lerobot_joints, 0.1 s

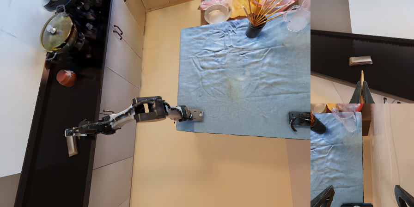R joints -13 76 98 -84 -6 -10, 269 -355 255, 48 0 -88, -2 -100 -1, 93. L joints 106 102 79 14 0 0, -160 851 236, -28 94 -17, 96 29 0, 5. Camera -100 197 868, 17 33 -93, 7 -95 -32
{"right_j1.pos": -12.9, "right_j2.pos": 76.0, "right_j3.pos": 98.2, "right_j4.pos": -84.3, "right_j5.pos": -5.7, "right_j6.pos": -10.4, "right_grip.pos": 100, "left_j1.pos": 106.2, "left_j2.pos": 102.2, "left_j3.pos": 78.6, "left_j4.pos": 14.3, "left_j5.pos": -0.4, "left_j6.pos": 0.1, "left_grip.pos": 5}

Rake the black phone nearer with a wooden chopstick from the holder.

{"right_j1.pos": -12.9, "right_j2.pos": 76.0, "right_j3.pos": 98.2, "right_j4.pos": -84.3, "right_j5.pos": -5.7, "right_j6.pos": -10.4, "right_grip.pos": 100, "left_j1.pos": 106.3, "left_j2.pos": 104.3, "left_j3.pos": 79.0, "left_j4.pos": 15.0, "left_j5.pos": -0.2, "left_j6.pos": -0.2, "left_grip.pos": 0}
